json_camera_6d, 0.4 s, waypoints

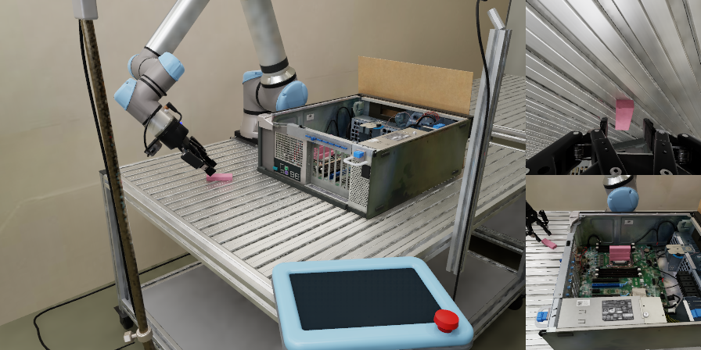R -148 -22 1317, 70 65 30, -4 -39 92, 49. Camera 525, 0 -92 -39
{"arm": {"position": [-0.148, -0.022, 1.317], "rotation": [-0.712, 0.658, 0.245, -0.039, -0.386, 0.922], "gripper": 0.049}}

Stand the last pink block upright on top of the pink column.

{"arm": {"position": [-0.135, -0.006, 1.322], "rotation": [-0.710, 0.660, 0.246, -0.038, -0.385, 0.922], "gripper": 0.049}}
